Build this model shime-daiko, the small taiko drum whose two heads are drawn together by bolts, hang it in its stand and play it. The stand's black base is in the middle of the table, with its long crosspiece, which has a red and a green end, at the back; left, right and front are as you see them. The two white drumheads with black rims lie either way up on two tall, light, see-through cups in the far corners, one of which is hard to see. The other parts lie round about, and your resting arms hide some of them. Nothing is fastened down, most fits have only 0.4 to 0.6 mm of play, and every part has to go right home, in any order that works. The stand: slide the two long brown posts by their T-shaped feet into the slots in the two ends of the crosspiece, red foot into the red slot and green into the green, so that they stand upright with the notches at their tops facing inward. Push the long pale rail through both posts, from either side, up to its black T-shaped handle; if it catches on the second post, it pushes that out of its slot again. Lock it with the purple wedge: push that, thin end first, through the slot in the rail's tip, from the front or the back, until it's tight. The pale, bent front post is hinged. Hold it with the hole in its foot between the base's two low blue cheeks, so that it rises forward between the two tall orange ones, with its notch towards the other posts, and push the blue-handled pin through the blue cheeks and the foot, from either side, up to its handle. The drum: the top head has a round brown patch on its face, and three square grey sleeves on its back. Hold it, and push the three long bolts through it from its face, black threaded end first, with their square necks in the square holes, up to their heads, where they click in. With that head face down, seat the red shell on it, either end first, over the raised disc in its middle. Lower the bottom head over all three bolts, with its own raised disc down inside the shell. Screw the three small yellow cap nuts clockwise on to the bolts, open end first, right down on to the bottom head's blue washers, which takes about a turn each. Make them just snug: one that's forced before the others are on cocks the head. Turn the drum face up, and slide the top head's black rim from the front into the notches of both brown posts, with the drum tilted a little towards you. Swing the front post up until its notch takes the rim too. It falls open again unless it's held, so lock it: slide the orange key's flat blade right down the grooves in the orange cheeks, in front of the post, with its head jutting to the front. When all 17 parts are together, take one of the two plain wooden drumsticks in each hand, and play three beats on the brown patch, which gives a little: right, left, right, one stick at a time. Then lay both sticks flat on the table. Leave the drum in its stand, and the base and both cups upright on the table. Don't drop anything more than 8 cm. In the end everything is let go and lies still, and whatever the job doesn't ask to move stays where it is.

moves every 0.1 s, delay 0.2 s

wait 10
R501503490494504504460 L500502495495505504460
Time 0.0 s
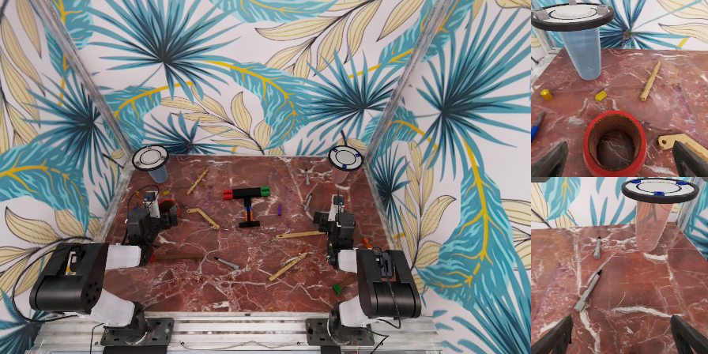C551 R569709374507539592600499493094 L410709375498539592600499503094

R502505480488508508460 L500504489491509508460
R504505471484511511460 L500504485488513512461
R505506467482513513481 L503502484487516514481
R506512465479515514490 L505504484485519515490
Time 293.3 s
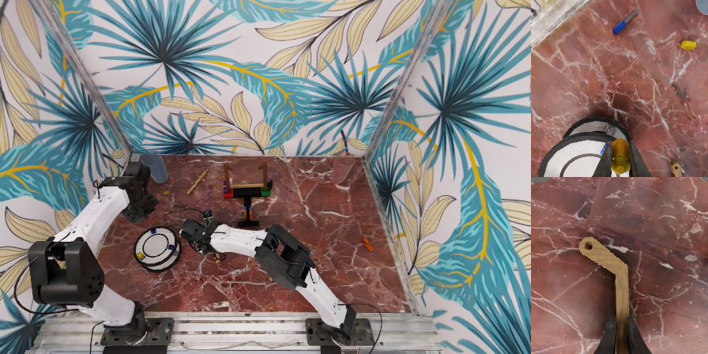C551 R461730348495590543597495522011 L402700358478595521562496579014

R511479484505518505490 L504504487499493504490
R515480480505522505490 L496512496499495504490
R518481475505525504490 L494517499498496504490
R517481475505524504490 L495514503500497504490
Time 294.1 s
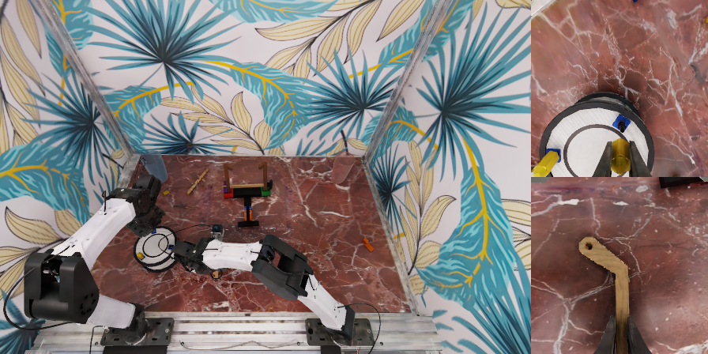C551 R466730334509590543599495489011 L407703349477596518557498582014

R504492503505504503490 L496504505500499504490
R502494502504503503490 L496504505499499504490
R502496502504502503490 L495504504499499505490
R502498502504502502490 L496504504499499504490
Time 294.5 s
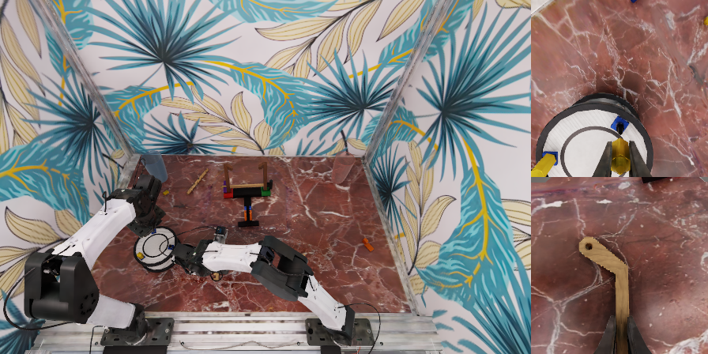C551 R468731333511589544598496482011 L407703350477596519556497582014

R503501501503502502490 L497503504500499503490
R503501500502502502490 L499500503
R503501500 L500499502
R503500499
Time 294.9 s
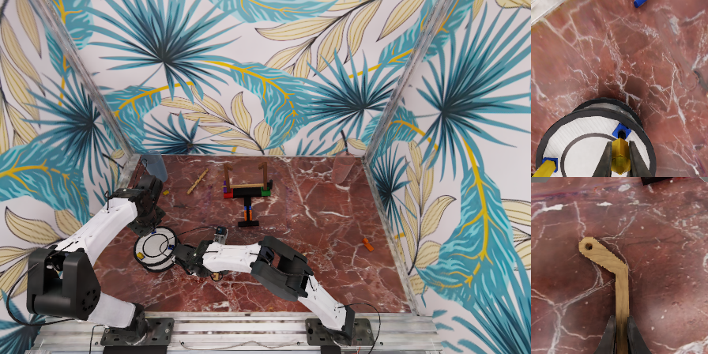C551 R467731334511588546598498482011 L406705350474595518555500583014

R504500499
R504500499
R504500499
R504500499
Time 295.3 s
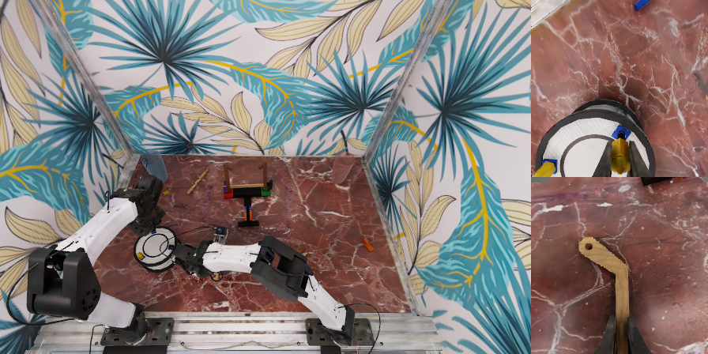C551 R467731334511588546598498481011 L406705350473595518555500583014

R504500499
R504500499
R502500499501500500523 L501502501
R501499500500500500523 L501504501
R500499500500500500519 L501504501
R499497501 L500503500
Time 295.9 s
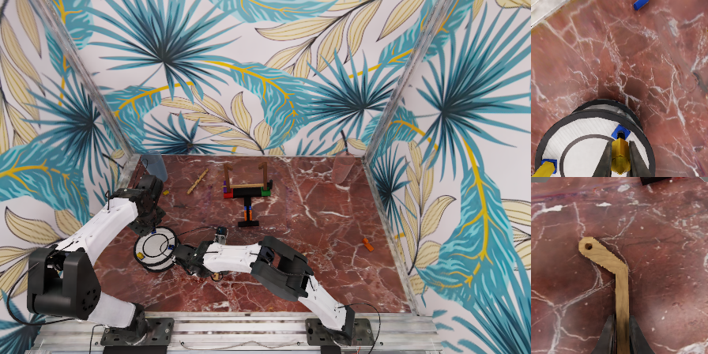C551 R468732334511588546598498481024 L406705351473595518555500583014

R498492501495500502500 L500503499
R498487502489500503500 L500503498
R498482502485500504500 L500504498
R498480503484499505500 L500505498
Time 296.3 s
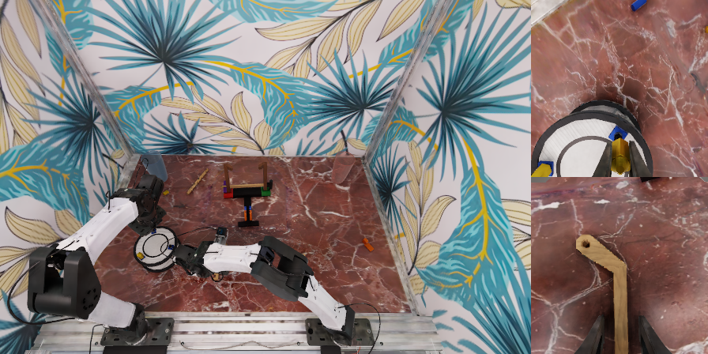C551 R468732333511589544598498481033 L406705351473594519555499583014

R499483500486498504500 L500505498
R499484496487497503500 L500506497
R498482495488497504500 L500506497
R496481496488498504500 L500506497
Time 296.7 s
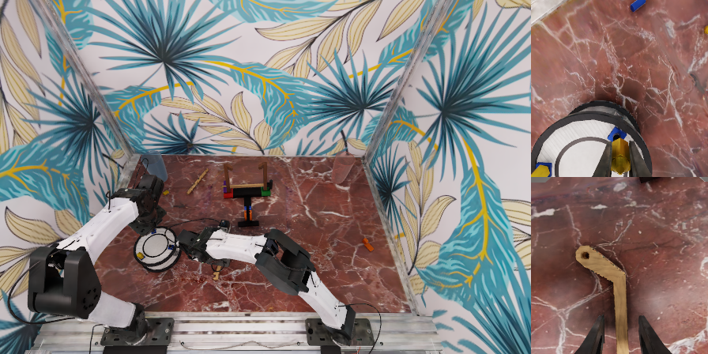C551 R468729336509595531598498479033 L406705352473594519555499583014

R497482496490498504500 L500505497
R498485498492477498500 L500504497
R499490498494454492500 L500504497
R498491497495436488500 L500505497500500500490
